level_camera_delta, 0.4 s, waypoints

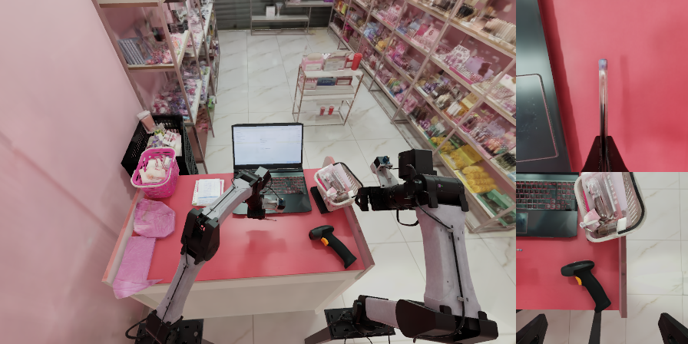R 348 575 377, -5 87 48, 100 2 7, 95. L 3 833 464, 19 98 -5, -4 -5 -100, 6. Camera 901, -1 76 65, 100 1 0

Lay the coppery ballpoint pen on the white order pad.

R500500500500500500501 L395494572511440510494
